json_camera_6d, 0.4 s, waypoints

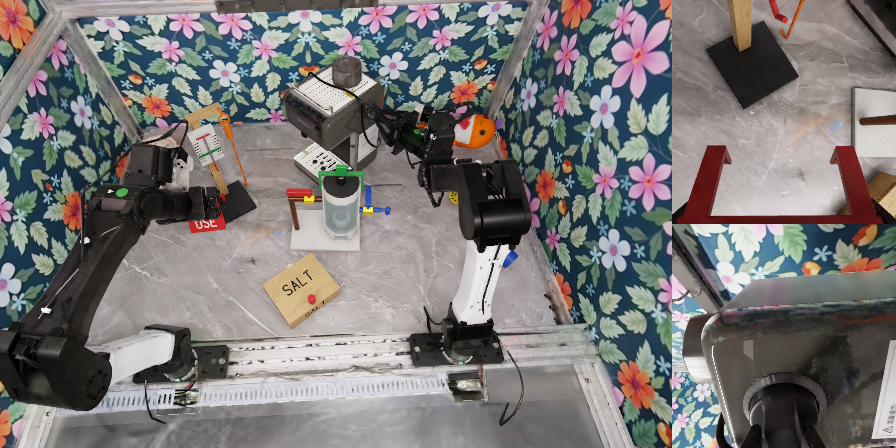R 109 -268 929, -70 -60 38, -3 56 83, 20. L -293 -38 811, 15 -2 99, 98 -11 -15, 84. Camera 875, -1 -53 -85
{"right": {"position": [0.109, -0.268, 0.929], "rotation": [0.715, -0.565, 0.412, -0.033, 0.561, 0.827], "gripper": 0.020}, "left": {"position": [-0.293, -0.038, 0.811], "rotation": [-0.109, -0.994, -0.001, 0.982, -0.107, -0.154], "gripper": 0.084}}

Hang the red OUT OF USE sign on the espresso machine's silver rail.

{"right": {"position": [0.110, -0.269, 0.927], "rotation": [0.715, -0.569, 0.406, -0.028, 0.557, 0.830], "gripper": 0.010}, "left": {"position": [-0.251, -0.087, 0.795], "rotation": [-0.015, -0.991, -0.134, 0.970, 0.018, -0.243], "gripper": 0.070}}
